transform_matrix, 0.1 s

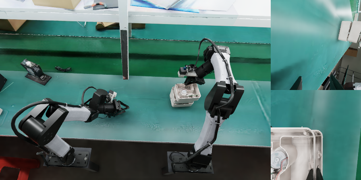R 399 -296 143, -8 47 -88, 99 12 -2, 3. L 265 42 53, 25 -81 -53, 17 -51 85, 38. Camera -100 -19 884, 51 1 -86, 4 -100 1
right matrix: -0.098 0.992 -0.077 0.399 0.875 0.123 0.468 -0.296 0.473 -0.022 -0.881 0.143; gripper: 0.003
left matrix: 0.954 0.167 0.249 0.265 0.300 -0.505 -0.809 0.042 -0.009 0.847 -0.532 0.053; gripper: 0.038

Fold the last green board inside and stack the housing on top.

right matrix: -0.116 0.993 -0.024 0.408 0.860 0.113 0.498 -0.293 0.497 0.038 -0.867 0.156; gripper: 0.000
left matrix: 0.954 0.167 0.249 0.265 0.300 -0.506 -0.809 0.042 -0.009 0.847 -0.532 0.053; gripper: 0.039
